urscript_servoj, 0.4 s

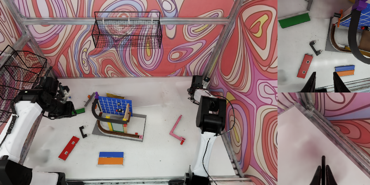R joints -10 129 91 -13 23 23, 535 -478 52, 50 -49 -71, -69 -73 2, 6. L joints -1 80 82 -75 10 -4, 286 264 220, 28 -19 -94, -1 -98 20, 28. Camera -120 -59 872, 64 -1 -77, -1 -100 0
servoj([-0.1786, 2.2452, 1.5837, -0.2293, 0.4029, 0.4056]) # right
rq_move(237) # right
servoj([-0.0250, 1.4034, 1.4229, -1.3038, 0.1804, -0.0624]) # left
rq_move(172) # left

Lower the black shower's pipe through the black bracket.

servoj([-0.0775, 2.1460, 1.5457, -0.4382, 0.4585, 0.2168]) # right
rq_move(255) # right
rq_move(171) # left
